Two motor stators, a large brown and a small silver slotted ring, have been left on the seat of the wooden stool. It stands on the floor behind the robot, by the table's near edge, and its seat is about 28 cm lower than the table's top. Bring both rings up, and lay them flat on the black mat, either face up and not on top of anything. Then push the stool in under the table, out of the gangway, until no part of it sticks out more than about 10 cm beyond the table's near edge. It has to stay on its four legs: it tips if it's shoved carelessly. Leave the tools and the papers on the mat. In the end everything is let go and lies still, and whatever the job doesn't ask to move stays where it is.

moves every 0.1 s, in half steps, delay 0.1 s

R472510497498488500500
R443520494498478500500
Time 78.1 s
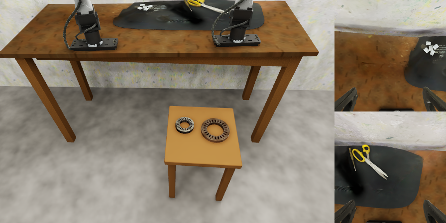C548 R583561543498589546600501504093 L407560539500589546600498504093

R436524491498474500500
R428522485500472500500
R428516483504472499500
R434514486504474499500
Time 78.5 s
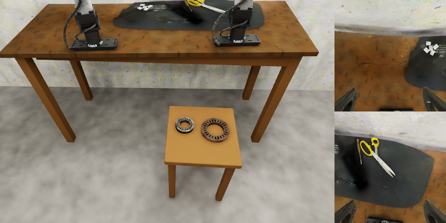C548 R572566541491591541598502518093 L407560539500589546600498504093

R435516481502474500500
R435520479502474500500
R441518480502476500500
R438518476502476500500
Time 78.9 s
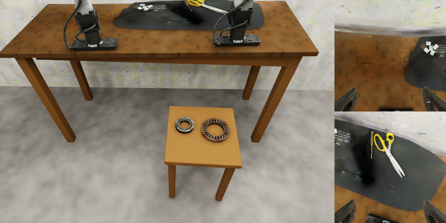C548 R561570538485591538594501535093 L407560539500589546600498504093

R438518474502474500500
R445516477502478500500
R445520471502476500500
R442520467502474500500
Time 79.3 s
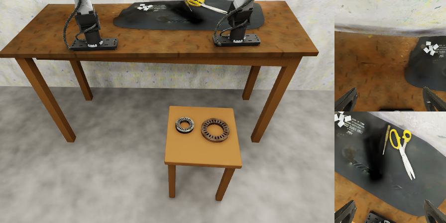C548 R551574533480592533587501549093 L407560539500589546600498504093

R449518470502478500500
R448518466502476500500
R446520464502474500500
R454518466502478501500
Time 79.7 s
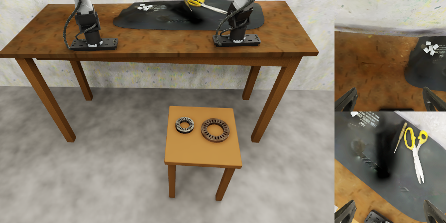C548 R542579527476593529579501562093 L407560539500589546600498504093

R452518465502476501500
R448520459502474501500
R454516464502476501500
R453520460500476500500
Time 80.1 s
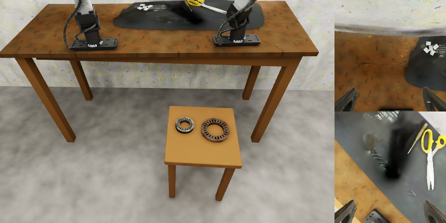C548 R534583520473593524567501574093 L407560539500589546600498504093

R450520459500476500500
R455518462500478500500
R452522458500476500500
R450526457500476500500
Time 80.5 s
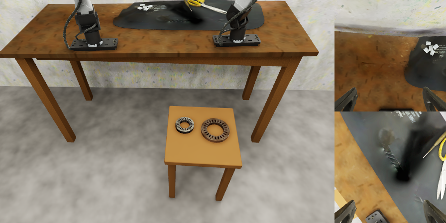C548 R526586513471594519556501583093 L407560539500589546600498504093

R453526460500478498500
R448528459500476498500
R445528460500476498500
R447526462500478498500
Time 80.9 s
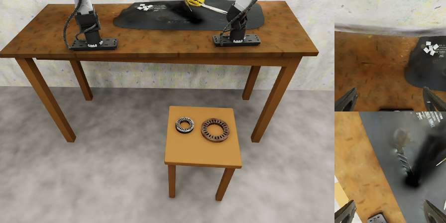C548 R519590506469594514542501591093 L407560539500589546600498504093

R448528455500476498500
R448528451500476498500
R452526450500478498500
R455528443500476498500
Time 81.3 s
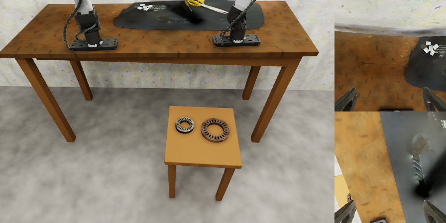C548 R510595498469595508527501596093 L407560539500589546600498504093

R458528438501476498500
R464528441501478498500
R469528436501476498500
R473530435501476498500
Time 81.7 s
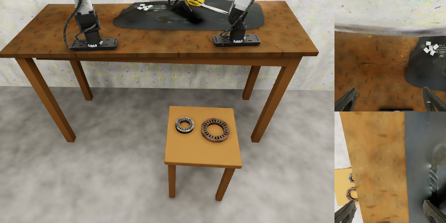C548 R504599487470595503512501599093 L407560539500589546600498504093

R478528436501476498500
R482530430501476496500
R488532427501476496500
R491530430501478496500
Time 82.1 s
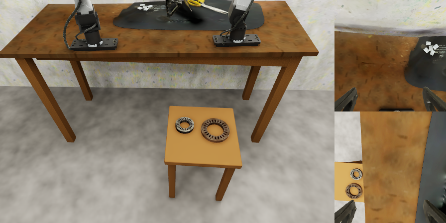C548 R501603476471596499497500600093 L407560539500589546600498504093

R498532428501476498500
R502532427501476498500
R507530428501476498500
R511530427501476496500
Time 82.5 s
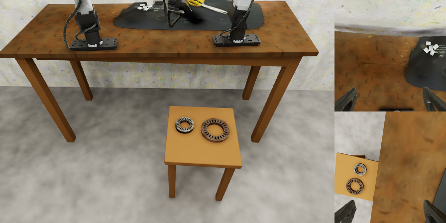C548 R501607463473596494481500598093 L407560539500589546600498504093

R514530426501476498500
R516530432503476497500
R521532429503476497495
R523532428503476495495
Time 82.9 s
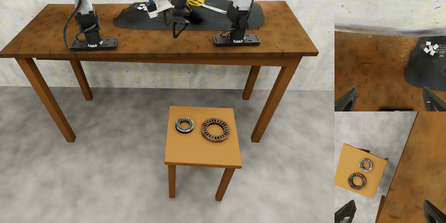C548 R504611451476597491466500594092 L407560539500589546600498504093

R525530434503476495500
R529530435503476497494
R535530433503476497494
R536528437503476497500
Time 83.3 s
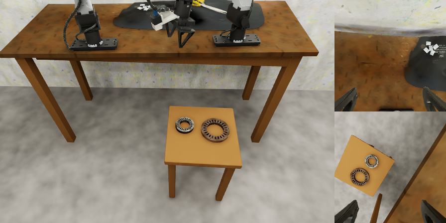C548 R508616439479597488452500587085 L407560539500589546600498504093

R540528436503476497492
R543530440503476497492
R544528444503476497495
R546530445503476497490
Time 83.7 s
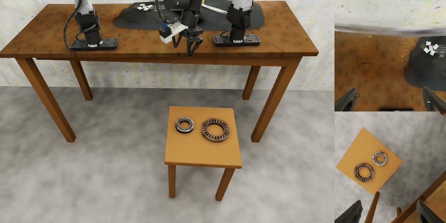C548 R516620427483597486436500577076 L407560539500589546600498504093

R550532444505476497490
R549532448505476497494
R550542454505478497489
R545548464504482499489
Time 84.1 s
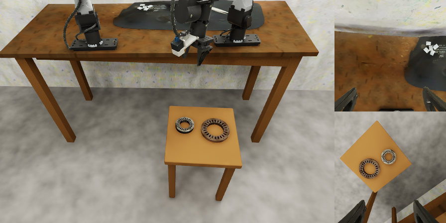C548 R523624419486598485427500568064 L407560539500589546600498504093

R540552471504484499494
R530544474502486500500
R518538481502492501500
R509534487
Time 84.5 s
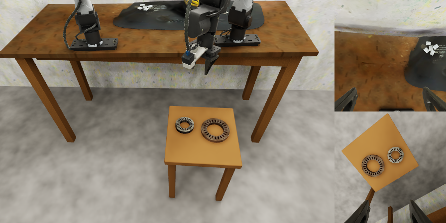C548 R530631414489598485420500560056 L407560539500589546600498504093

R506532492
R505530497502500500500
R503526497
R505524497
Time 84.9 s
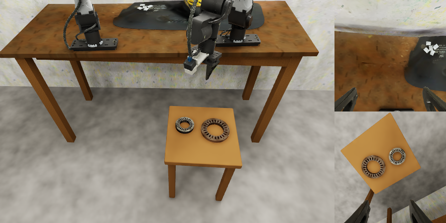C548 R531635413489598485419500559056 L407560539500589546600498504093

R508524498502498500500
R508526500
R508520500
R506514500
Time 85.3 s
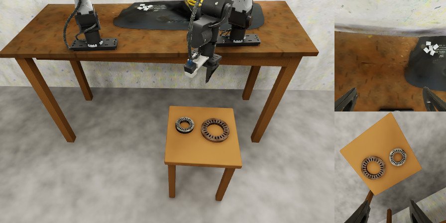C548 R531638413489598485419500558056 L407560539500589546600498504093

R506508500
R505508503
R507508504
R505508505
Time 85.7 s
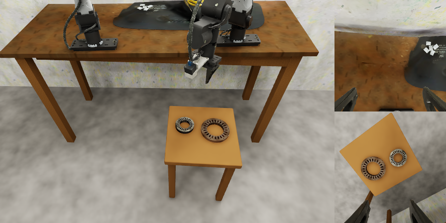C548 R531638412488598484419500558056 L407560539500589546600498504093

R505506505
R501504504
hold
hold
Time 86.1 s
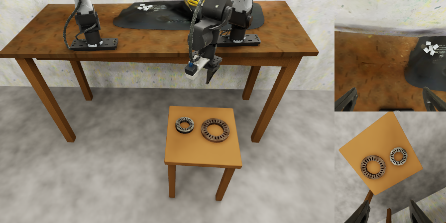C548 R532639413489598485419499558056 L407560539500589546600498504093

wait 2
R490528502501504498500
R478556503505506497500
R479556505505506497500
R470560503503508497500
R461558500500510498500
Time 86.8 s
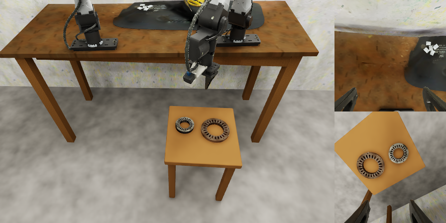C548 R531647414492599491419499559056 L407560539500589546600498504093

R464546497498508500500
R461550493500508500500
R455550485498508500500
R457538484496506501500
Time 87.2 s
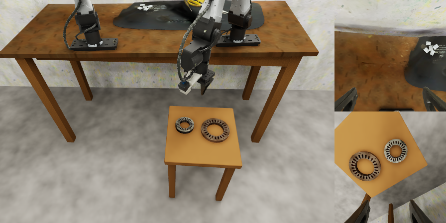C548 R529657416495600495422499563056 L407560539500589546600498504093

R458548490498508500500
R457552492498508500500
R462542489498506500500
R461550493500508498500
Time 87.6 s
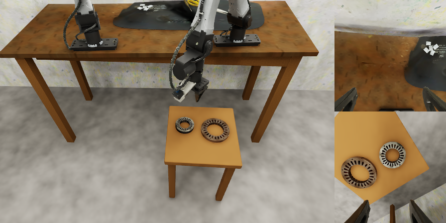C548 R525667416496600497425499566056 L407560539500589546600498504093

R459554494500508498500
R461542491500506500500
R465548499501506498500
R468542498501506498500
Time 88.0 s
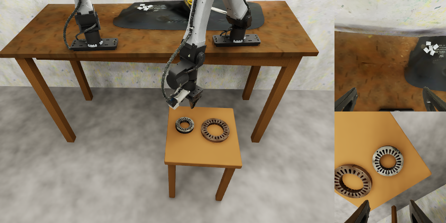C548 R521676416498600499427499569056 L407560539500589546600498504093

R467548498501506498500
R476534502
R478526503500504498500
R477520500500504500500
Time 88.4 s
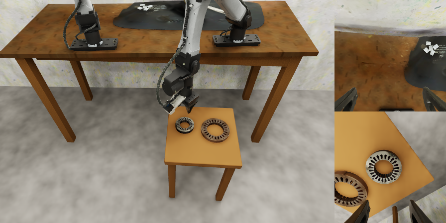C548 R518683416500600500429500571056 L407560539500589546600498504093

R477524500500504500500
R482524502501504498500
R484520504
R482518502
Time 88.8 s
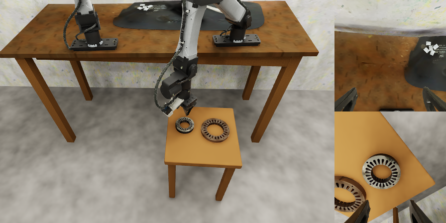C548 R516686416500600500430499571056 L407560539500589546600498504093

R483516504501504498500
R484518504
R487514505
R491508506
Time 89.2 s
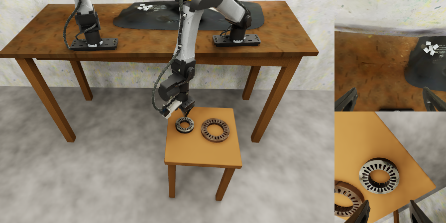C548 R514689415500600501431499572056 L407560539500589546600498504093

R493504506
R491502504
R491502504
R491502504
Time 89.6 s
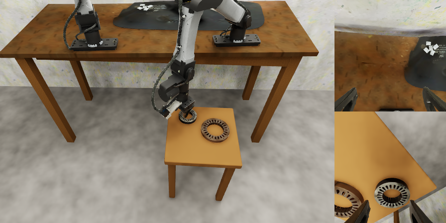C548 R514689416500600501431499572056 L407560539500589546600498504093

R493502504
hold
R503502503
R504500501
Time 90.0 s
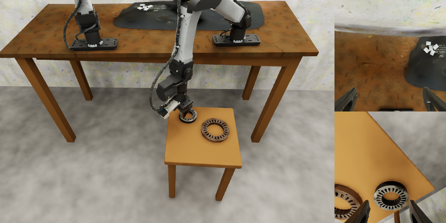C548 R513690416500600501432499573056 L407560539500589546600498504093

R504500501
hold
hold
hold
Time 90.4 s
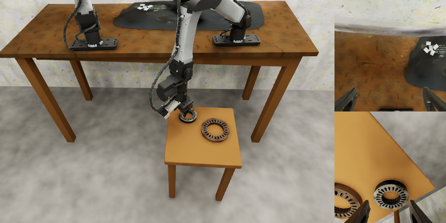C548 R513690416501600501432499573056 L407560539500589546600498504093

R530508503500506500500
R556518511500510500500
R559518512500512500500
R557520506500518500500
R542520496495528505500
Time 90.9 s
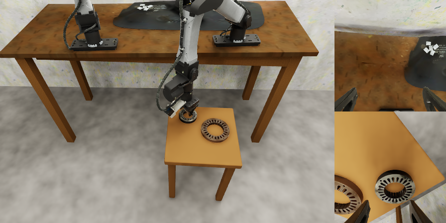C548 R521692420503600504433499575056 L407560539500589546600498504093

R533526494495538505500
R531532498497544503500
R515540494497536503500
R506542492497526505500
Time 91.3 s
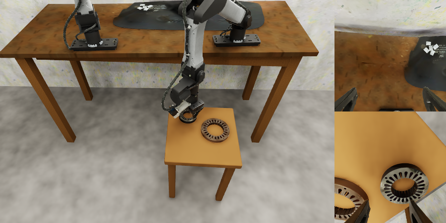C548 R526696420503600504445499583056 L407560539500589546600498504093

R502538491497516505500
R497530486495510505500
R494520485495506505500
R494516485495504505500
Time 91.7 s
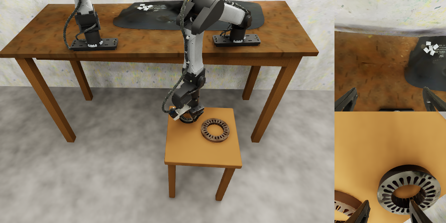C548 R527702421503600504451498587056 L407560539500589546600498504093

R497516488495504503500
R499516490497504503500
R500518492
R500518492
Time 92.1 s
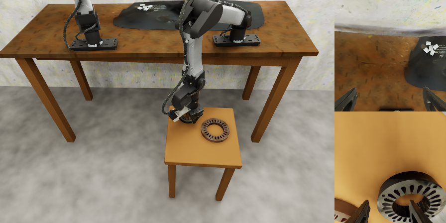C548 R527705421502600503451498587056 L407560539500589546600498504093

R500512492
R500506494
R500500492
R500500492
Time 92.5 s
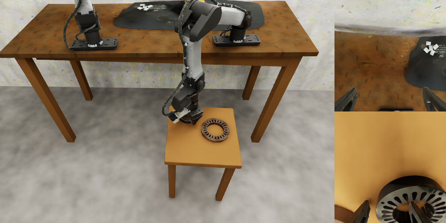C548 R527707420502600503452498587056 L407560539500589546600498504093

R500500492
R500500492
R500500494
R503500495
hold
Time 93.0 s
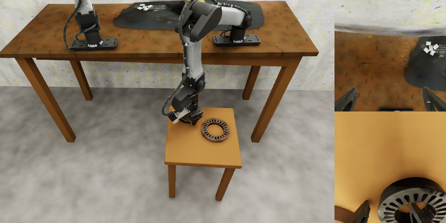C548 R526707420501600502453499588056 L407560539500589546600498504093

hold
hold
hold
R503500503
R501500504
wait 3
R500500502500500500460
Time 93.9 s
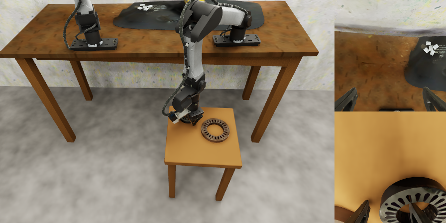C548 R526707419501600502453499588056 L407560539500589546600498504093

R500500502500500500460
R500500500500500500463
R498498499500498500478
R498498499500498500478
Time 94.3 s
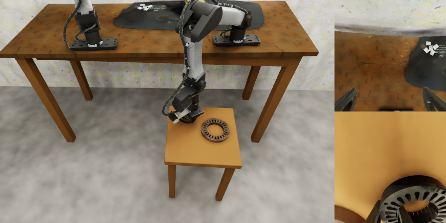C548 R527707420501600502454499589023 L407560539500589546600498504093

R498498499500498500478
R498486499
R498474499
R498444499
R495414495
R489418488
R478440479495500505490
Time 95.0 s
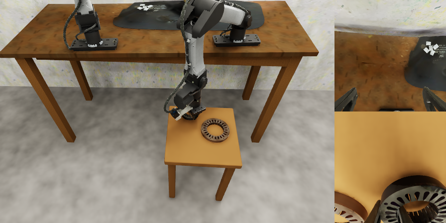C548 R530702422504600504453498588023 L407560539500589546600498504093

R473466476494500508490
R482478486
R484480487
R484480487
R484480487
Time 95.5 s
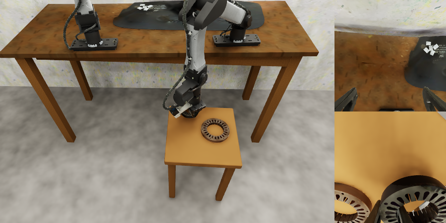C548 R529699421503600503453499588023 L407560539500589546600498504093

R485482489
R490488492
R496496501
R500502506
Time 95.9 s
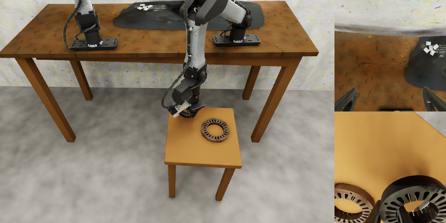C548 R527696419501600501453500588023 L407560539500589546600498504093

R501502506
R499502504
hold
hold
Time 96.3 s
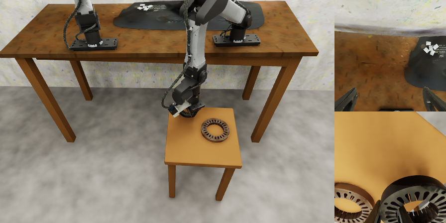C548 R527696419501600501453500588023 L407560539500589546600498504093

hold
R499470502
R499438502
R495408503
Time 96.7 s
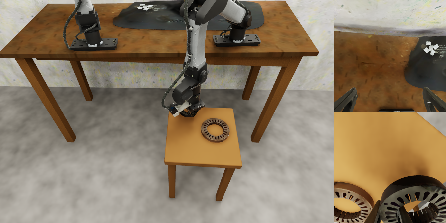C548 R527695420502600502453499588023 L407560539500589546600498504093

R485394498498502500490
R482394501
R487398514501506498490
R496400524505506495490
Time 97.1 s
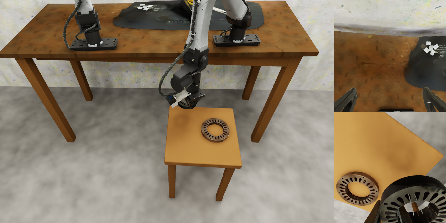C548 R524678418499600499453500588023 L407560539500589546600498504093

R499400527507506494490
R498400525507506494490
R494400524505506495490
R491400523505506495490
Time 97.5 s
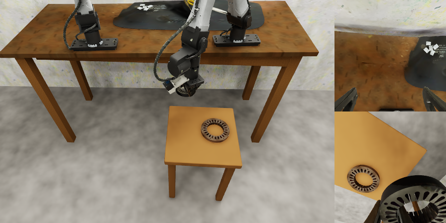C548 R523660421500600500457500590023 L407560539500589546600498504093

R485398520503506495490
R480396518501506498490
R478394518501508498490
R477394524501510498490
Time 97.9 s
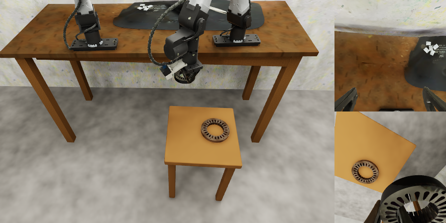C548 R520647424500600501459499591023 L407560539500589546600498504093

R474394529501510498490
R471394540501514498490
R465392550501516498490
R464406561501518498490
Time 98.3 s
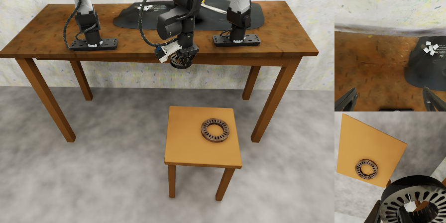C548 R515630429501600501467499594023 L407560539500589546600498504093

R465422567501520498490
R470438567501518498490
R477450572501518498490
R480454575500520500490
